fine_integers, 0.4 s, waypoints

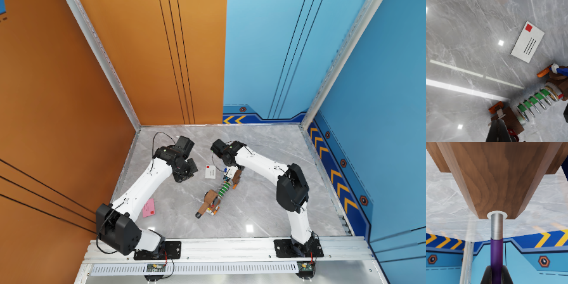R 381 -85 128, 50 -39 -78, 61 79 0, 10. L 273 163 175, 23 -18 -96, 37 -89 26, 2. Camera -113 53 892, 63 0 -78, -1 -100 -2
38062,-8526,12823,7966,23505,-2884,1000,27331,16329,17455,28393,5866,2713,209

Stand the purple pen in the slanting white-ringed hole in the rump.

37576,-8212,11915,7837,23419,-2929,0,27359,16339,17441,28411,5878,2702,254
